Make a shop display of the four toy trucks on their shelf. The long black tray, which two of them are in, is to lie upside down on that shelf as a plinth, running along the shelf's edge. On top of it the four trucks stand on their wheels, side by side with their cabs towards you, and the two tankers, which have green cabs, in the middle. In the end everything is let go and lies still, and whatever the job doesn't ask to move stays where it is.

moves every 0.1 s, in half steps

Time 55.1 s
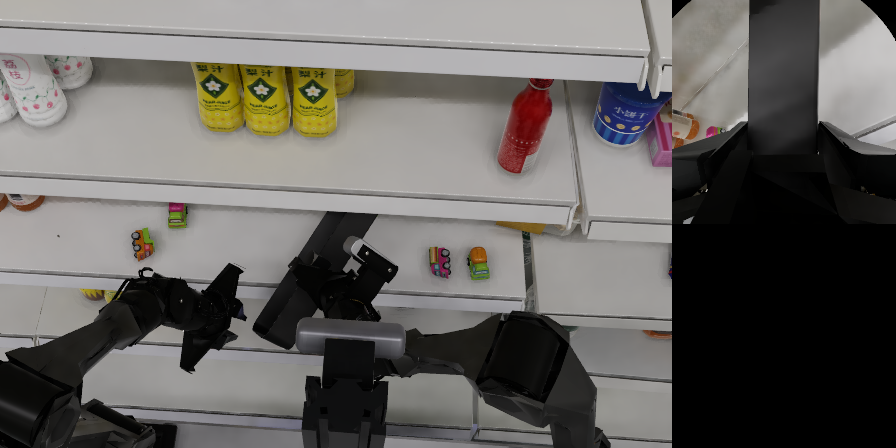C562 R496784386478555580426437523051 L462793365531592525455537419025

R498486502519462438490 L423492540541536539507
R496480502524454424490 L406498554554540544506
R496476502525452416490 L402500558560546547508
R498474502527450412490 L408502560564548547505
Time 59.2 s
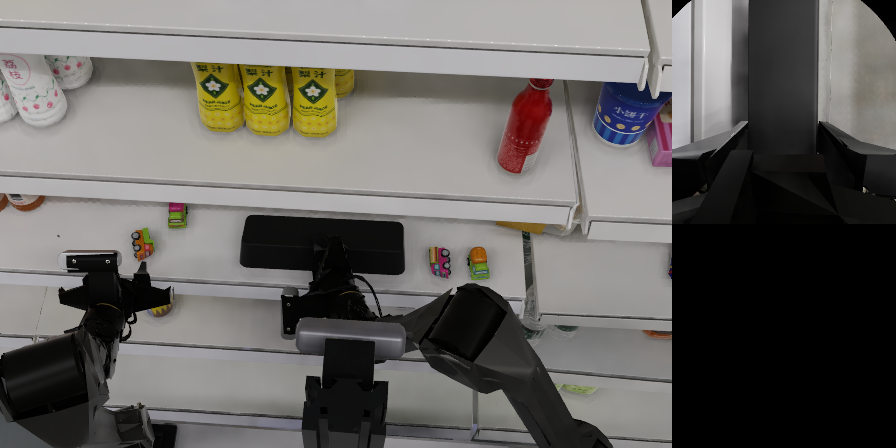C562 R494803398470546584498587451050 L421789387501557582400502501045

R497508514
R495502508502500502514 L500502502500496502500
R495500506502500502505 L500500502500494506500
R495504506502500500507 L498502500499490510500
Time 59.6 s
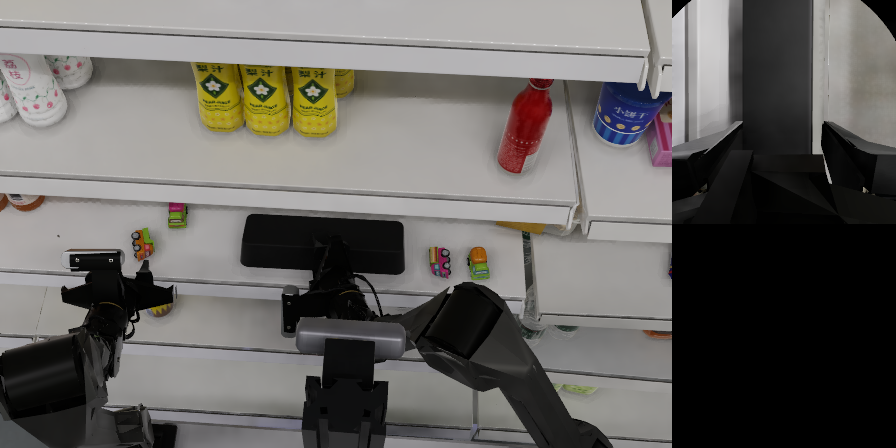C562 R494803399470544584497588453058 L422789388501557582400501500045

R496508504 L496506498497486514500
R496512502500498500506 L496508498497484514505
R498514502 L496508496495482516505
R498514502498500500506 L496508494495482516500
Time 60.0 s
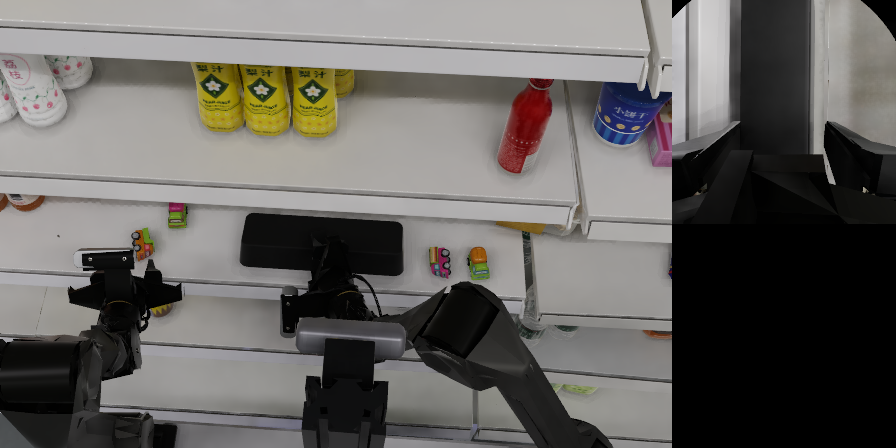C562 R493803399469544585497588453062 L423789388492557582400494494049

R498516502 L496506496495482518500
R499512490 L496502498495482518500
R498510478 L498500498496482520500
R497508468 L498500498494480521500
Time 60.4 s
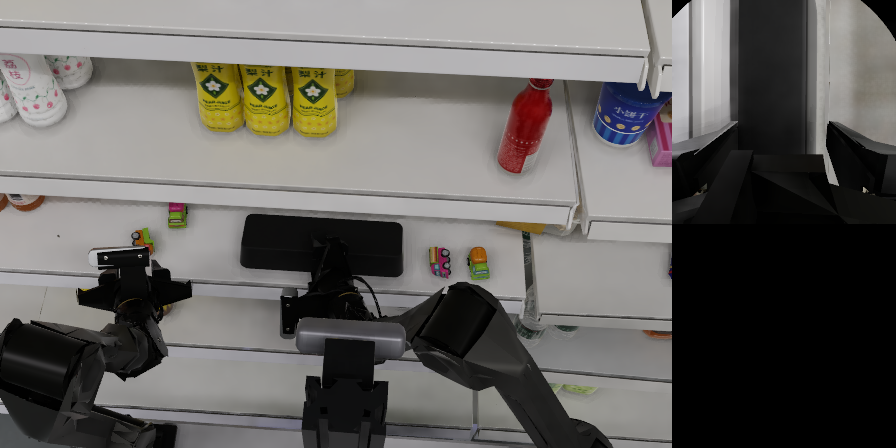C562 R493804399469543585497589454066 L424789388478558578403484484049

R499510460 L498502496492482521500
R500500452 L496502496492484521500
R501490444 L494504495492486521500
R503492458 L494504496495492514500
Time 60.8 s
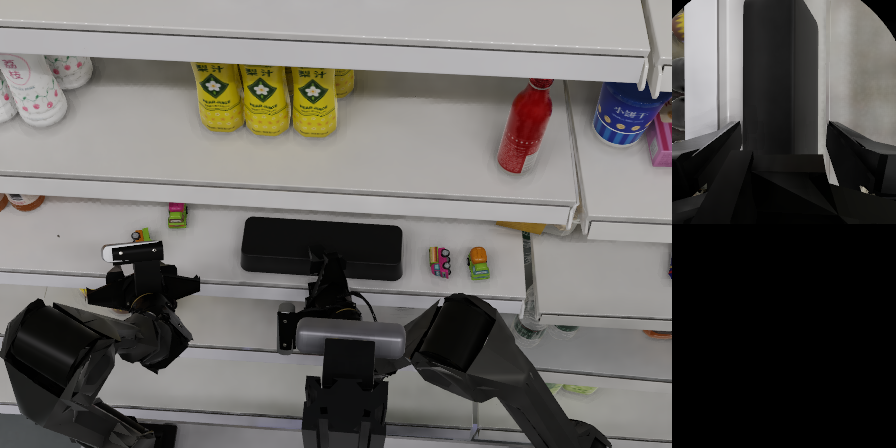C562 R492803393469543585497589454066 L424789388467558574406476476049

R504498476 L494504496497496510500
R505506490 L496504498497500508500
R508510495 L498502498496502506500
R507510493 L498502500498504506500
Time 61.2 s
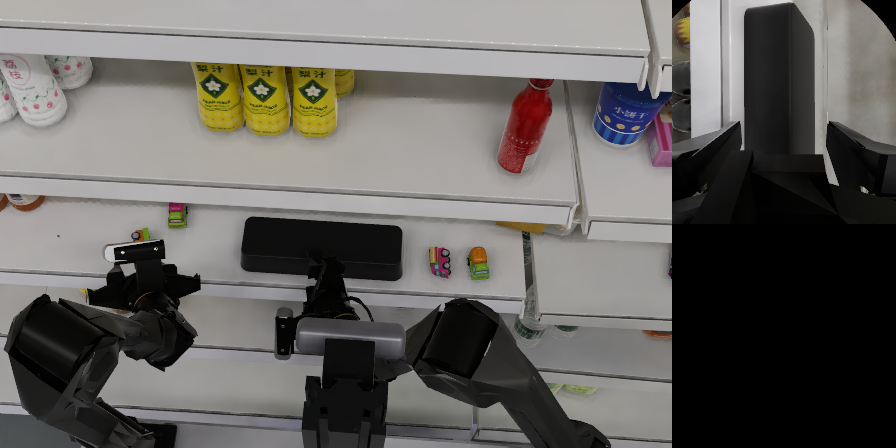C562 R492802390469543585496589454066 L423789388463558573407474474049

R507512493 L498502498498504506500
R506510496 L498502498498504506500
R502506496 L498502498
R500506496 L498504498
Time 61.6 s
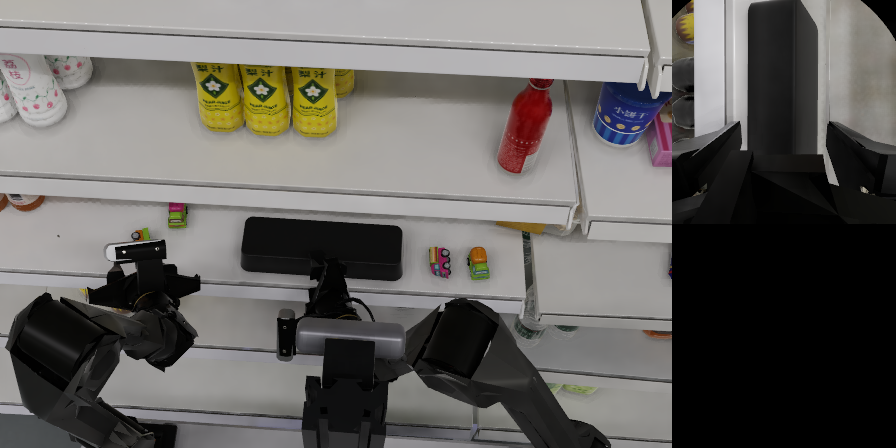C562 R492802390470543585497588454066 L423789388463558573407472475049

R500504498 L498502498
hold
hold
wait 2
L500514524
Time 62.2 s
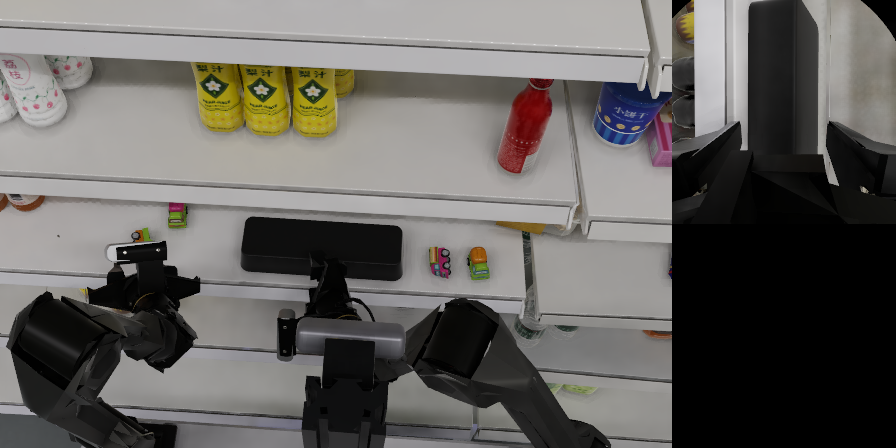C562 R493802390470544585497588453066 L423790388463558573407471476049

L502530550
L506538572
L509538584506498496500
L503536586508498495500
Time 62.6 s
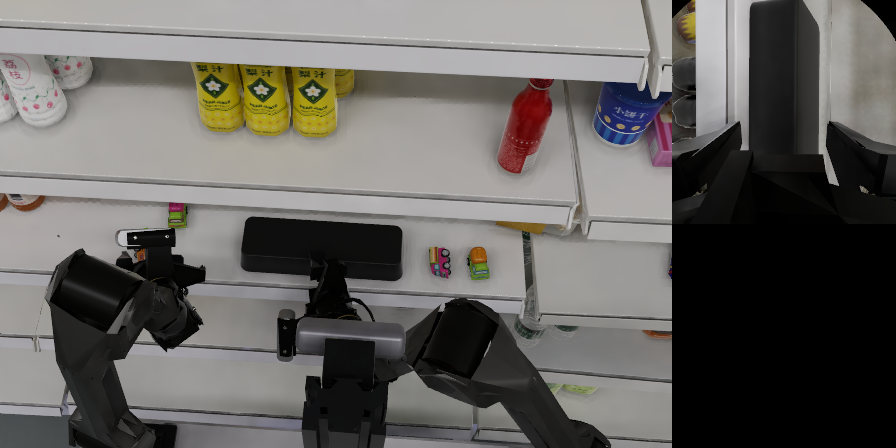C562 R493802390470544585497588453066 L424798397463559572408469478049

L495534585508498495500
L486528573508498495500
L481522564508496495500
L484512547508496495500
